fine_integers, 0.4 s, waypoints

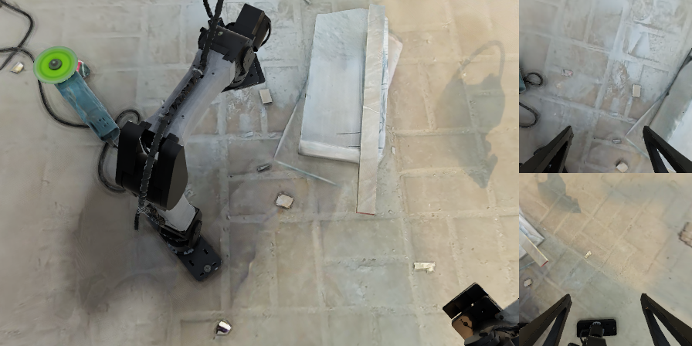R 276 -270 316, 49 -2 -87, -3 -100 1, 93. L 283 392 182, 13 35 -93, 93 -38 -2, 89. Camera -17 -65 1064, 23 27 -94, 76 -65 0
27603,-27010,31645,30209,-358,7932,9320,28308,39186,18207,-23903,-16028,-4494,8920

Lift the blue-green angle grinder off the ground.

27604,-27007,31653,30208,-355,7938,9320,16559,50194,18842,-22897,-17808,-4036,9024
